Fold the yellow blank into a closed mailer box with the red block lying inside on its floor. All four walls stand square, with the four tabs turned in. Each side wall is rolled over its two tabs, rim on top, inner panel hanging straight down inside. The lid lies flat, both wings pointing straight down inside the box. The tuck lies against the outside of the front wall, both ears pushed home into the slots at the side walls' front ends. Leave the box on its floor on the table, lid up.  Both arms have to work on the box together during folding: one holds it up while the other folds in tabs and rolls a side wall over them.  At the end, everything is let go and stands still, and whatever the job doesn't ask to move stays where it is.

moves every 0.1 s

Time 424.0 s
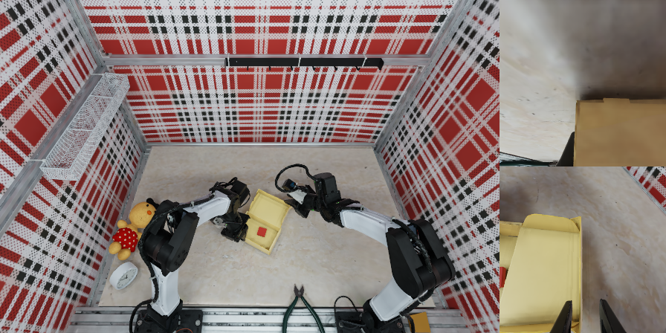C551 R535703372439563548547480586026 L493723340529594484549500587002

R487524509
R486518510
R487511512
R487510513
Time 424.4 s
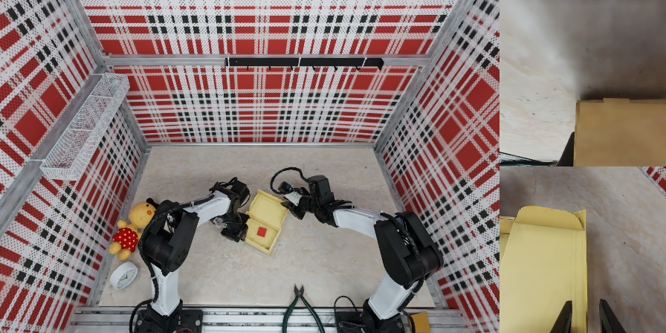C551 R532709373439564547547481586026 L493723340529594484549500587002

R488507511
R489507510
R489507509
R489509510
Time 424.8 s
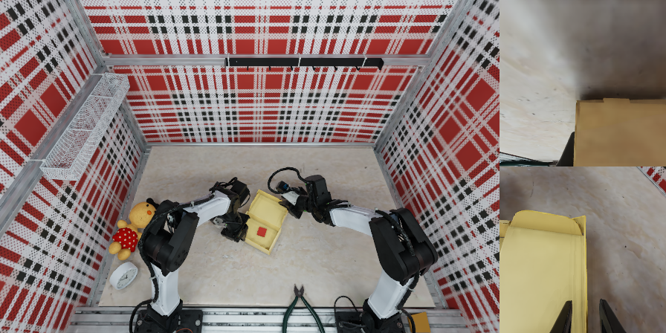C551 R530710374439563548547480586026 L493723340529594484549500587002

R489510510
R489510509
R491509507
R492507505
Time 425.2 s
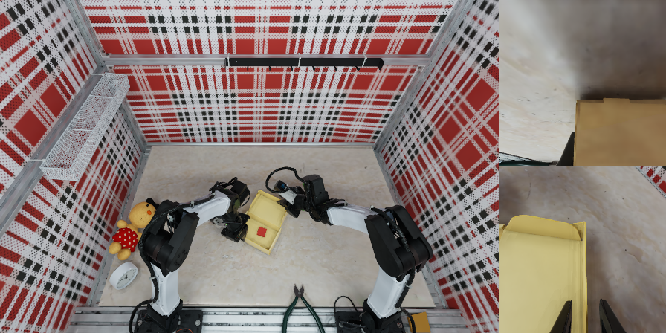C551 R529711376439563548547480586026 L493723340529594484549500587002

R494507504498501499474
R494507504498501499474
R494507504498501499492
R494507504
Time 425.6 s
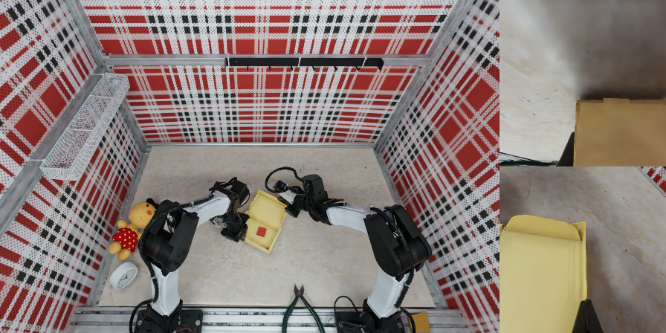C551 R528711376439563548547480586001 L493723340528594484549500587002

R495506503
R497503502
R497501501 L502500500
R498499501 L502500500
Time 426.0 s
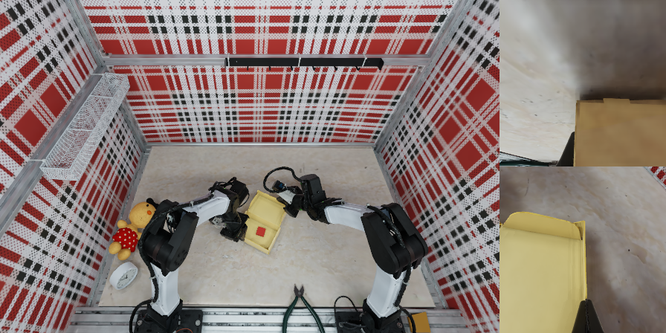C551 R528713377440564547547480586001 L492723340528595484548501588002

R498499501 L502500500
R498499500 L502500500
R499499501 L503500500
R499499500 L503500500
L502500500
L502500500
L502500500
L502500500
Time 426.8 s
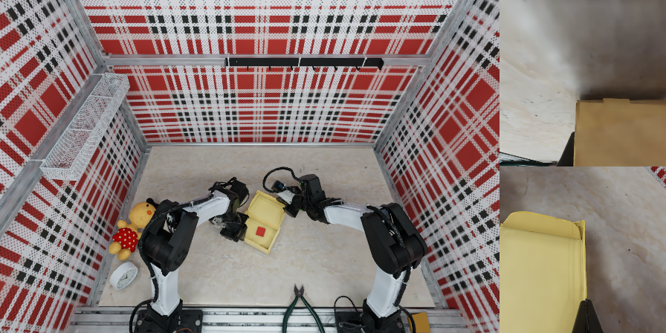C551 R528713377440565547547480586001 L492723340528595484548501588002

L502500500
L502500500
L502500500
R501498500498500503499 L502500500
R503497500495500504499 L502499500
R503497501489500507499 L502499500
R503497502484500510500 L502499500
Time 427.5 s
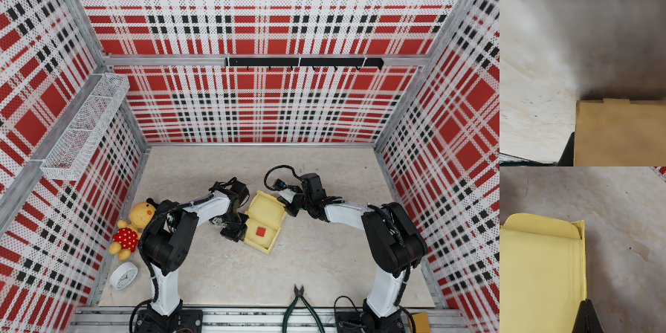C551 R528713377439565544548487587001 L492723340528595484549501587002

R503497502480499513499 L502499500
R502497501477500514500
R502497500477500515499
R501496499477500515499 L502499500
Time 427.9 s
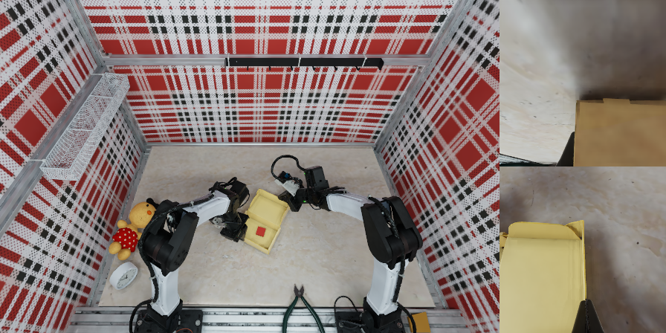C551 R529713379432566532549509587001 L492723340528595484549500587002

R501496498477500515499 L502499499
R500496498476499515499 L502499499
R499496496482499512499 L502499499
R498496494488499509499 L503499499
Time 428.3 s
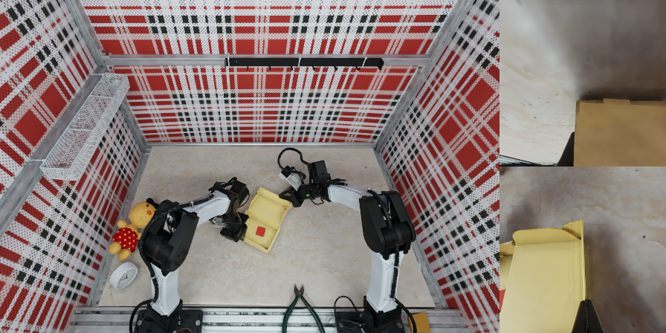C551 R530713381425563521548529583001 L492723340527595485549500587002

R497495492493499506499 L503499499
R497495493495499505499 L503498499
R497495493495499505499 L503498500
R498495493496499505499 L504498500
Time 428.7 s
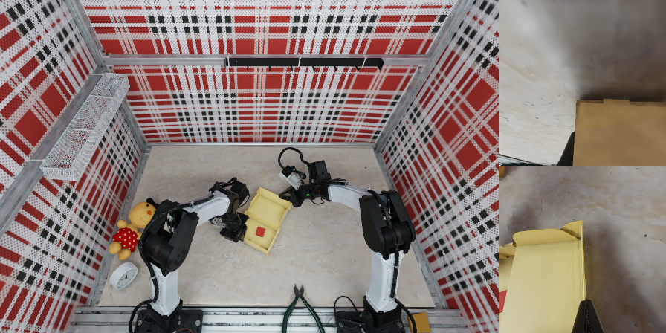C551 R530713381425563521548531582001 L492723340527595484549501587002

R498495493496498505499 L504498500
R498495493496498505499 L504498500
R497494492494496506499 L504498500
R496494491493494506499 L504498500
R496493491488494509499 L504498501
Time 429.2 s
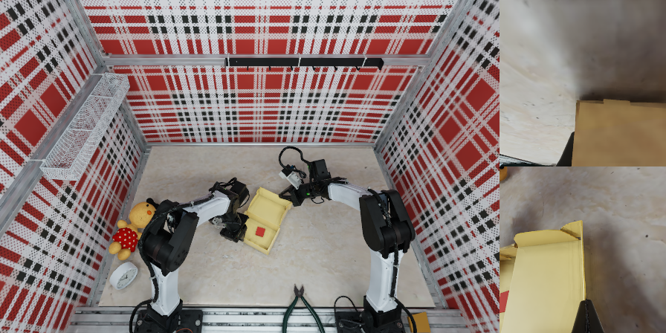C551 R530713381424562518547534581001 L492723340527595484549501587002

R497494489484495511499 L504498501
R497496489481495513499 L504498501
R498497489479496514499 L504498501500501497499
R497496487483496512499 L504498501500501497499
